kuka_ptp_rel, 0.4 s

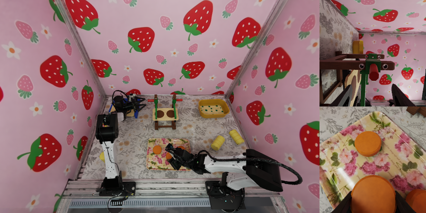R joints 67 81 31 1 11 13, 164 -9 52, 43 51 -74, 76 -65 0, 59. L joints 4 132 82 47 75 -89, 527 178 168, 32 -95 0, 2 0 100, 62. Camera -116 63 893, 64 0 -77, -1 -100 0

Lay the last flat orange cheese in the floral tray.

R: PTP_REL {A1 1.10, A2 3.75, A3 -2.46, A4 5.94, A5 1.14, A6 1.20}
R: GRIP(45.1)
L: GRIP(61.8)
